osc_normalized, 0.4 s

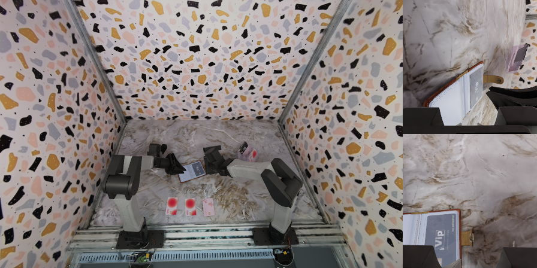R 333 -15 26, 60 27 -76, 27 -95 -12, 23. L 317 129 47, 23 -80 -56, 18 -53 83, 22. Camera -133 61 883, 66 -4 -75, -3 -100 3

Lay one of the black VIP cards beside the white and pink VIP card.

[0.000, -0.002, -0.002, 0.000, 0.000, 0.000, 0.35, 0.000, 0.000, 0.000, 0.000, 0.000, 0.000, 0.41]
